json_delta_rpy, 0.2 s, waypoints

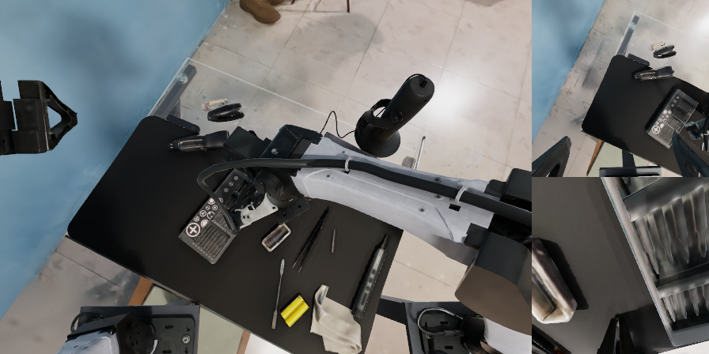R 249 42 15, -2 -4 -100, 88 47 -3, 2. L 279 348 317, 48 -2 -87, -2 -100 1, 92. Camera 118 85 587, 32 -2 -95, -1 -100 2

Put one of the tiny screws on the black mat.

{"right": {"position": {"x": -3.0, "y": 5.0, "z": 5.1}, "rotation": {"roll": 1.4, "pitch": -0.5, "yaw": 0.0}, "grip": 0.22}, "left": {"position": {"x": 0.0, "y": 0.0, "z": 0.1}}}
